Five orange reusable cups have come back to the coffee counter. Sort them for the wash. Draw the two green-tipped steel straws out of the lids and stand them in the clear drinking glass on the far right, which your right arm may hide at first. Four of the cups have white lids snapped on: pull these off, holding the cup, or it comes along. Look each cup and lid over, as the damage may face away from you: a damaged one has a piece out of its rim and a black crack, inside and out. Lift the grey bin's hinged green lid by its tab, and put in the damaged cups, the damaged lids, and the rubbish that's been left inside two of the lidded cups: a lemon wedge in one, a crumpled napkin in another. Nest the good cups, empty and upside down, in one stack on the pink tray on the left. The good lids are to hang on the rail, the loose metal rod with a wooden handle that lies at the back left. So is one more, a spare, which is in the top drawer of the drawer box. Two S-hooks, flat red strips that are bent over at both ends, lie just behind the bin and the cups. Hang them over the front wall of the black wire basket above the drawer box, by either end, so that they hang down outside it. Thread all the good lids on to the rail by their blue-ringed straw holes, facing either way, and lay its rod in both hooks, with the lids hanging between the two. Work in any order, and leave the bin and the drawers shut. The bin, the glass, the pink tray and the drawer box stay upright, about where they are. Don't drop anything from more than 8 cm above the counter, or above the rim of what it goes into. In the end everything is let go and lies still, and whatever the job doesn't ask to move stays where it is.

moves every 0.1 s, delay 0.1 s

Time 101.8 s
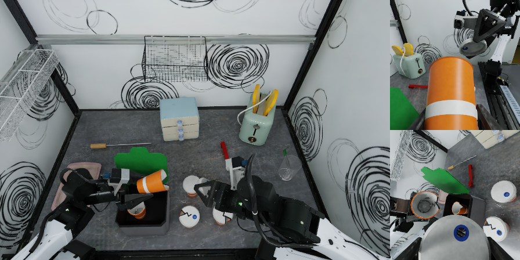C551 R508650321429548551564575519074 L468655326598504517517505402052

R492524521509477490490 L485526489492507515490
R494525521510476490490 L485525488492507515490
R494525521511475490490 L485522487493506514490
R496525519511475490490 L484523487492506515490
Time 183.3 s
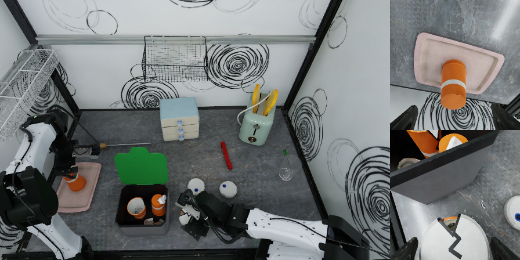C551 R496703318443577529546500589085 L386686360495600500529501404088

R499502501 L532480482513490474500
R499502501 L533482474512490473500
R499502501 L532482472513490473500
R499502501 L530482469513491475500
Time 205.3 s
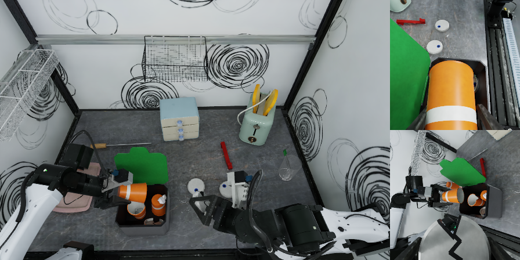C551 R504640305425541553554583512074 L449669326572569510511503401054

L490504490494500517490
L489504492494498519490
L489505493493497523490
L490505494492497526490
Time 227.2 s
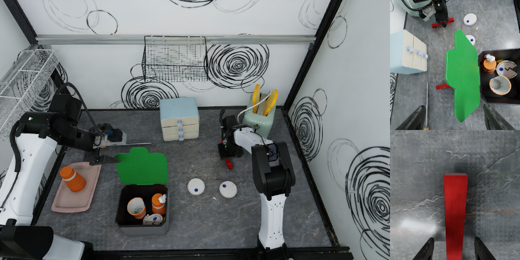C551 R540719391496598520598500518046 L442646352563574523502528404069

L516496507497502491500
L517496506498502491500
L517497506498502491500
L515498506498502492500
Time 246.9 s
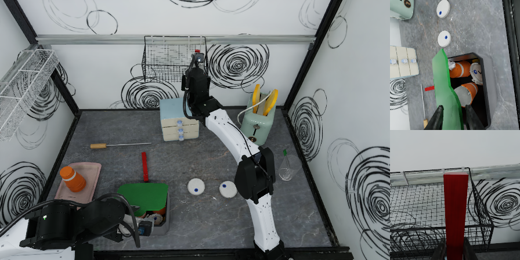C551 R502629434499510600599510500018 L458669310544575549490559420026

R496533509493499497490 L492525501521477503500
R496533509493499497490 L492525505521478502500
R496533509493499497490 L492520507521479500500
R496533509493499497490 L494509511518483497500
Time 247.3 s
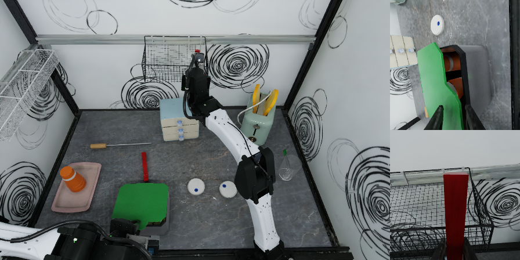C551 R502629434499510600600510500018 L457682304530572562490567427026

R496531508493499497490 L496505511517486496500
R498524506494499498490 L498502511515489495500
R500512503497500499490 L499500510514492496500
L500501510514493497500
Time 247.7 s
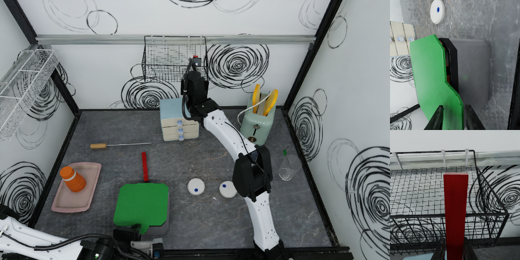C551 R501637436499516599600507500018 L456688304521568571497573431026

L501499509513494497500
L502500509513495498500
L502499508513496498500
L503496507511498497500
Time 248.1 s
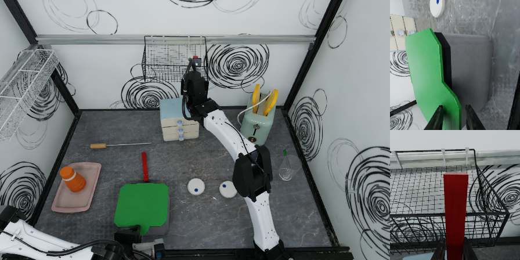C551 R501637436499516599600507500018 L456691304516564575499576435026

L503497507511498497500
L503500506510498498500
L503503506510498499500
L502503505508498499500
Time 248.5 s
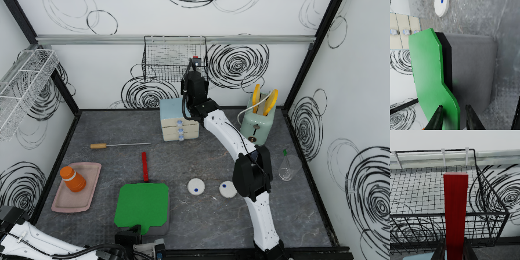C551 R501637436499516599600507500018 L456692305516560578500579439026

L501503504506498499500
L501503503504498498500
L501503502503498499500
L501503502503499499500
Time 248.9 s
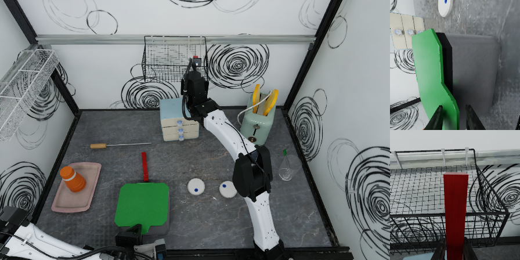C551 R501637436499516599600507500018 L456692305515557581501581442026

L501503502503499499500
L501503502503499500500
L501503502503499500500
L501503502503499500500
L501503502
L501503502
L501503502
L501503502
L501503502
L500502501
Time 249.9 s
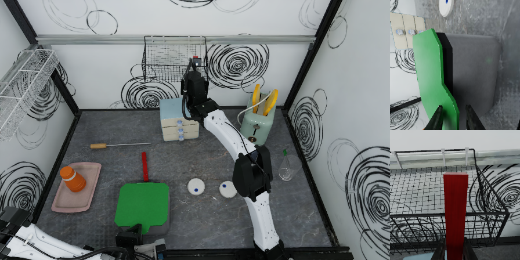C551 R501637436499516599600507500018 L456692306515556581501582443026

L500502501
L500502500
L500502500
R498506498 L500501491500499500518
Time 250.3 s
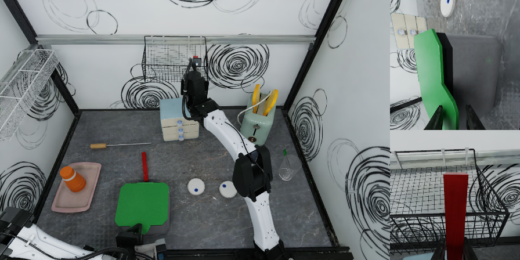C551 R501637436499516599600507500018 L456692306515555582501583444026

R496513497 L499499482500499500518
R496519496 L499494473501500500511
R496525494 L500487469
R496529494 L500481477501497493500
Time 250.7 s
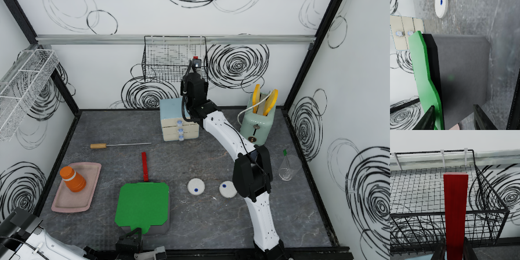C551 R501638436500514599600508499018 L457694300516556581498583444044

R497525493 L497475490503496491500
R498518493497499498490 L496465503505496487500
R499516493496499498490 L497457509507496484500
R499514493495499497490 L501450518505494482500
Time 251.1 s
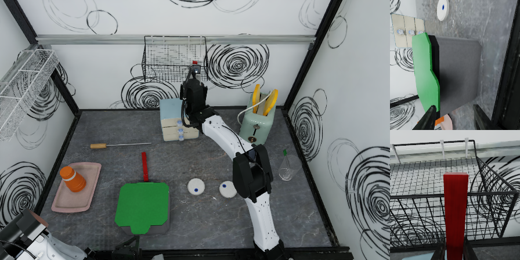C551 R500642436500512599600510499018 L456690295517556581507581442044

R499514492495499497490 L505446527505492482500
R499514492495499497490 L505456524506494488500
R499514492495499497490 L506459528505492491500
R499513492495499497490 L507461532503491494500
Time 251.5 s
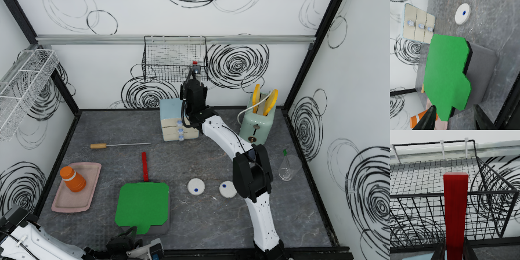C551 R500643436499511599600510499018 L457680299518555581527577442044

R499513492495499497490 L508461533502491493500
R499513492495499497490 L510459533500492491500
R499509493495499497490 L510459533500491492500
R499507494496499498490 L509463530500492493500
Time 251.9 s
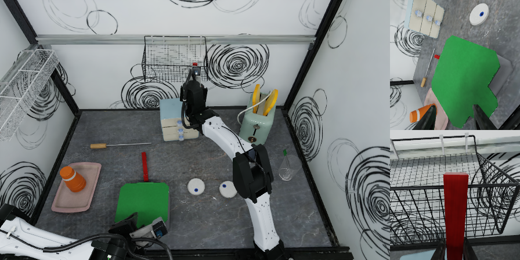C551 R500644436500512599600509499018 L458673309510558581541571444044

R499507494496499498490 L509464530498491493500
R499507494496499498490 L509466531496490493500
R499507494496499498490 L508469528496491494500
R499506494496499498490 L508471530495489493500
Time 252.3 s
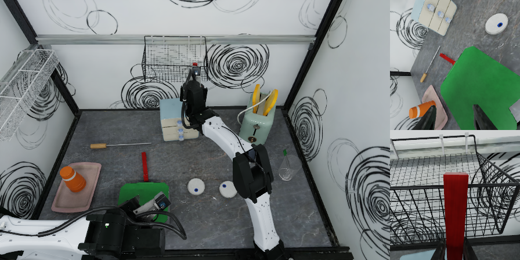C551 R500644436500513599600509499018 L460664319503562579555564447044

R499505495497499498490 L506474533494488493500
R498503496 L504479526496490494500
R498501496 L503482527495490493500
R498501496 L502486530494488492500
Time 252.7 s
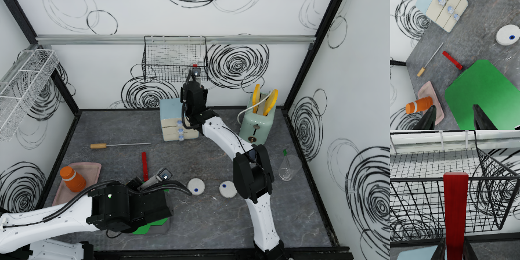C551 R501646435500515599600508499018 L462658328497568573567556451044

R498500497 L500489539492483490500
R498500497 L499494541492482488500
R498499497 L497503538491482488500
R498499497 L496508538491482487500
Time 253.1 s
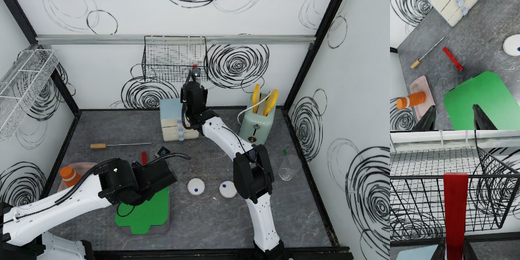C551 R501646435500515599600508499018 L460658339490576565580545460044

R498499497 L496514536492482487500
R498499497 L496518535493482486500
R498499497 L498513527496487488500
R498499497 L497516525497488489500
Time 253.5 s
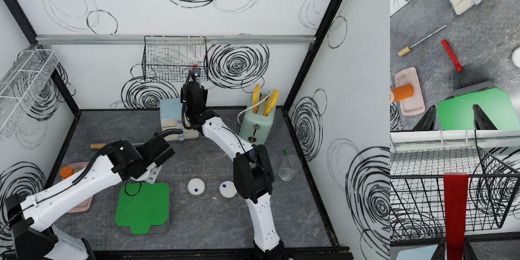C551 R501646435500515599600508499018 L457666349486584552591532473044

R498498497 L495521525497487490500
R498497498 L493526526496487491500
R498496499 L492530528496486492500
R499495499 L492531527496486491500
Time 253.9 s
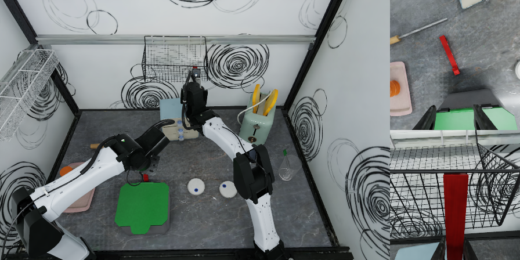C551 R501647435500516599600507499018 L455674356487589544596522484044

R499495499 L492531528496486491500
R498495499 L491532529496486491500
R498495499 L491533529496486491500
R498495499 L491532528497487492500
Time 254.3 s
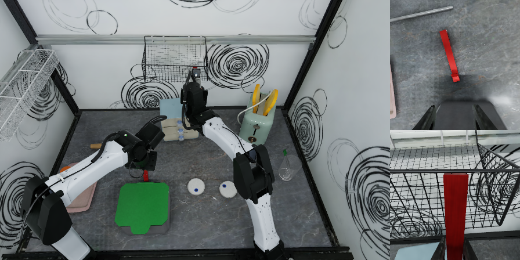C551 R501647435500517599600507499018 L451686363489593535599513497044

R499495499 L491530527497487492500
R499495499 L493525524498489493500
R499495499 L494520522499490494500
R499495499 L495514517500493496500
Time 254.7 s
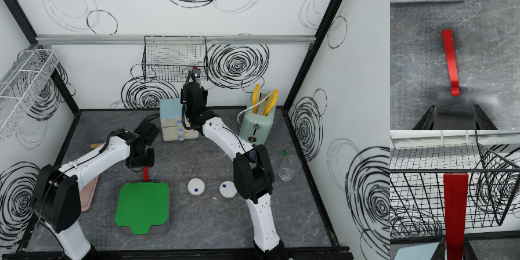C551 R501647435500517599600507499018 L448696369492596528599506509044

R499495499 L495511515500494497500
R500495500 L495509513500495498500
R500495500 L494509512500495499500
R500495500 L494508511500496500500
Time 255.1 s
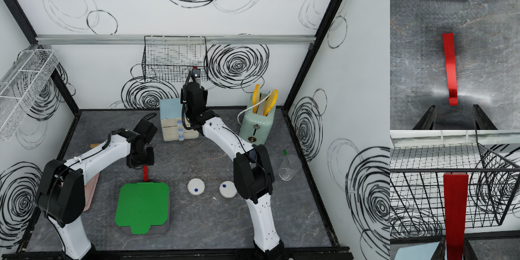C551 R501647435500517599600507499018 L447701372495597525599502515044

R499495499 L494506511501496500500
R500495500 L494505511501496500500
R500495500 L494505512501496500500
R500495500 L494504511500496500500
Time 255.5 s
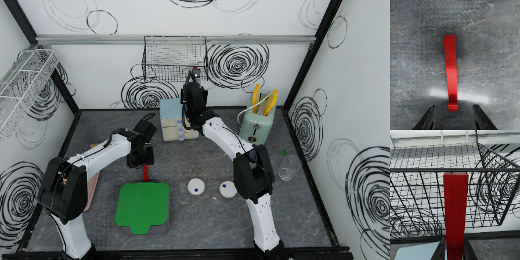C551 R501647435500517599600507499018 L447704373496597523598500518044

R499495500 L495502509501497500500
R500495500 L496498509
R500495500 L497495509503498501500
R500495500 L497495508503499501500
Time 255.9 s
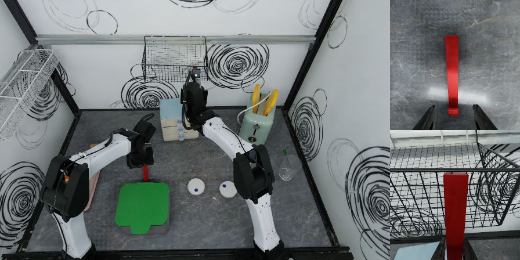C551 R501647435500517599600507499018 L446706374496598522598500519044

R499495500 L496495508502499502500
R499495500 L496495508502499502500
R500495500 L496495508502499502500
R500495500 L496495507502499502500
R500495500 L496495507502499502500
R500495500 L496496506
R500495500 L496496506
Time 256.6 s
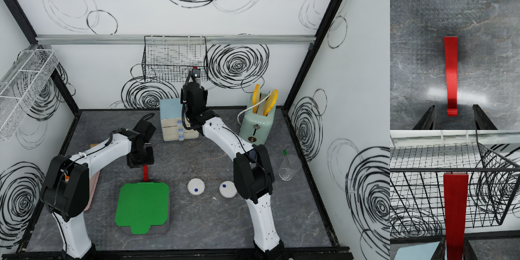C551 R501647435499517599600507499018 L446706374496597522598499520044

R500495500 L495496506
R500495500 L495496506
R500495500 L496496506
R500495500 L496496506
R500495500 L496496506
R500495500 L496496506
R500495500 L496496506
R500495500 L496496505
R500496500 L495498503
R500496500 L496499501
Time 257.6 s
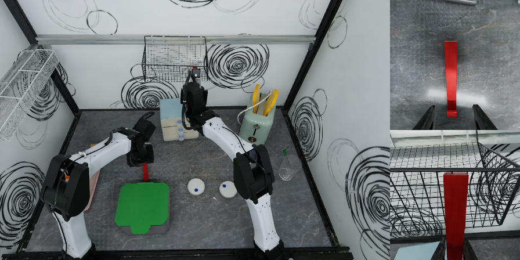C551 R501647435499517599600507499018 L446705376496597523598499520044

R500496500 L497500500
R500495500 L497500499
R500496500 L497500499
R500496500 L498500499
R500496500 L498500499
R501497500 L498500500
R501496500 L498500499
R501497500 L498500500
R500497500 L498500500
R500497500 L498500500
R501497500500500500528 L498508500
R501497500501500501528 L499516500498500501500
R501497500501500501523 L499524500
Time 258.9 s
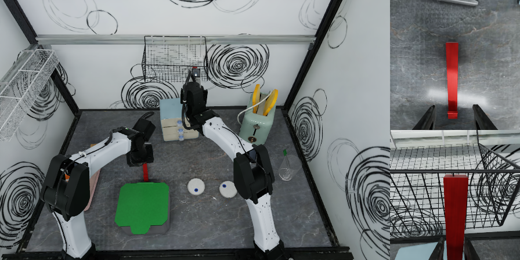C551 R500647435499517599600507500033 L446705376496597523598500521044

L499530499497500500500
R500499491 L499531498
R500499483 L500528499
R501501470 L502524500
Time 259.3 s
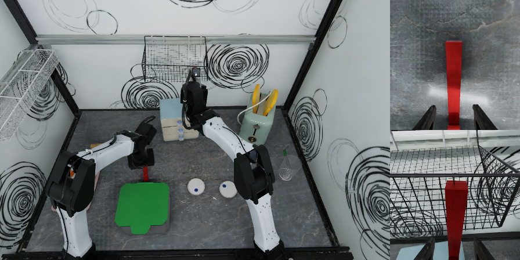C551 R501646434498516599600507500044 L445713376494598520598502521044

R499503460 L502522500
R498505470 L502516500
R497510471498501500500 L501511499
R498516471497502500500 L501506498
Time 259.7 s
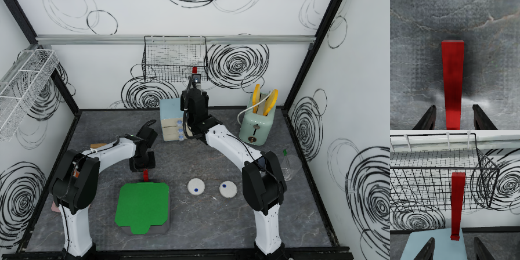C551 R500644423496516599600507503044 L445718376494598521598501521044

R494533467491500498500 L501505497
R489539467489498498500 L500505496
R490536476489499498500 L500506496
R491543478487499497500 L500506496
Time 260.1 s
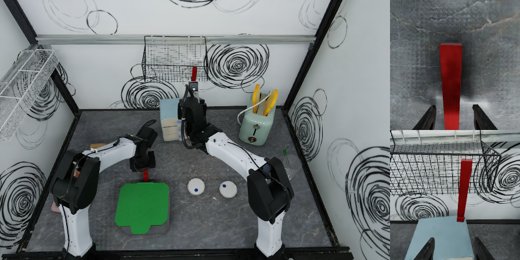C551 R497647413493520598600506506044 L446718377495597522598501521044

R491548477485498496500 L500505496
R490553473483498495500 L500505495
R488555470482497494500 L500506495
R487555470482496495500 L500506495
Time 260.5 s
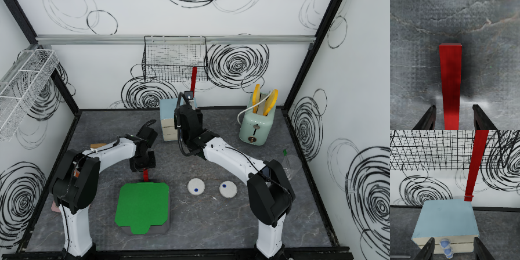C551 R493656406490531595600504509044 L446718377495597522598501521044

R491549475484497495500 L500505495
R493549483485498496500 L500506495
R494547490487499496500 L500506495
R496544494489499496500 L500506495
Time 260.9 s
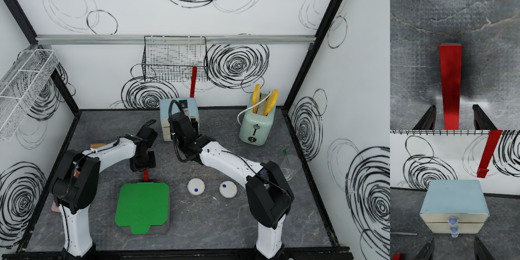C551 R489665400487542590599503513044 L446718377495597522598501521044

R496545501491500496500 L500506495
R497547506491500495500 L500506495
R498548509492501495500 L500504496
R498542511493501496500 L501502498
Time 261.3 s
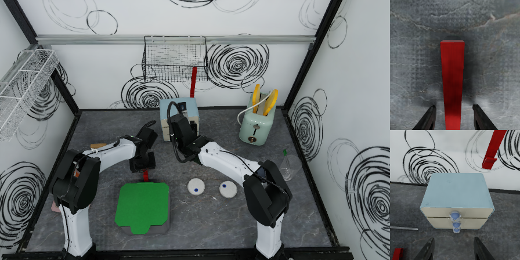C551 R488670400486546588599503515044 L445719376494598521598501521044

R499533510495501497500
R500526512497501498500
R501524513497502498500
R500525514497502499500
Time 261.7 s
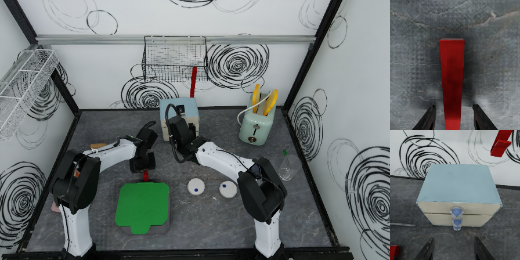C551 R487674401486548586599502515044 L446719376495598521598501521044

R500525513498502498500
R501525510497501498500
R501523508498501498500
R501521507498501498500
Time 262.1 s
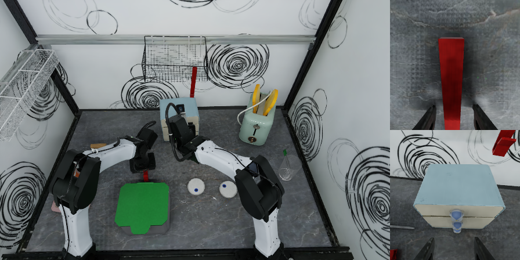C551 R486676403486549586599502515044 L446719376495598521598500521044

R501521506498501498500
R501522506497501498500
R501522505497502497500
R502522505497502497500
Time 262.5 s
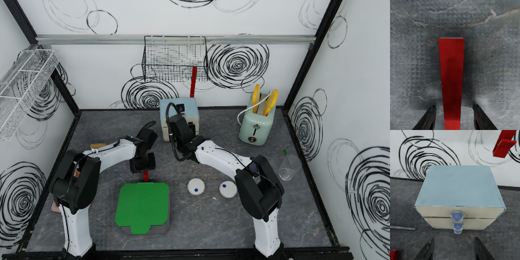C551 R486675404485548587599503515044 L446719376495598521598500521044

R502522506497502497500
R502523505497502497500
R502523505497502497500
R502523505497502497500
R502523505497502497500
R502523505497502497500
R503520504497502497500
R503512503
R503502502
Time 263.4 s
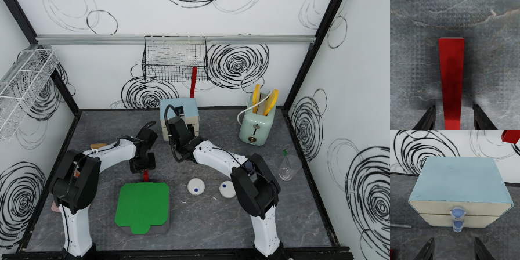C551 R486681404487551585599501515044 L446719376495598521598500521044

R503499502
R503499502
R503499501
R503499501
R502499501
R502499501
R502499501
R502499501
R502499501
R502499501
R502499501
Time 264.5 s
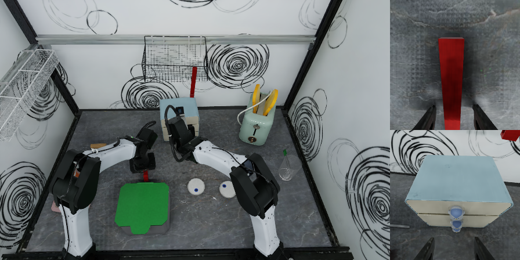C551 R486681405488551585599500514044 L446719376495598521598500521044

hold
hold
hold
hold
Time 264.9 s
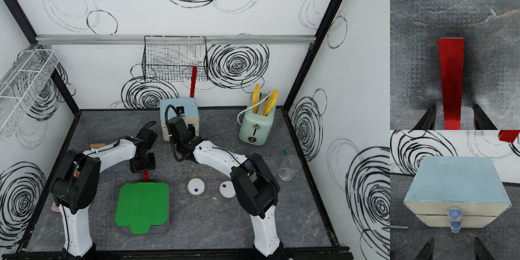C551 R487681405488551585599500514044 L446719376495598521598500521044

hold
R499504506500500500515
R498507512500500500515
R498512518500501500509
R498514519
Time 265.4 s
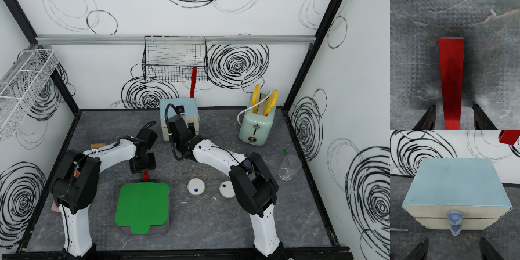C551 R487681407489550586599500513059 L446719376495598521598500521044

R497512515
R496508512
R495504510
R494504510
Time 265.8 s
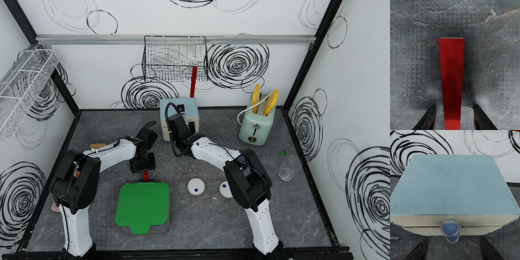C551 R487685412491551586599500510059 L446719376495598521598500521044

R495505508
R495506508
R495507507
R494506508
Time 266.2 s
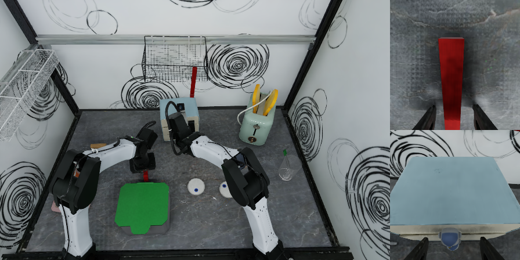C551 R487686415491551586599500510059 L446719376495598521598500521044

R495506506
R495504503
R496503501
R496502501
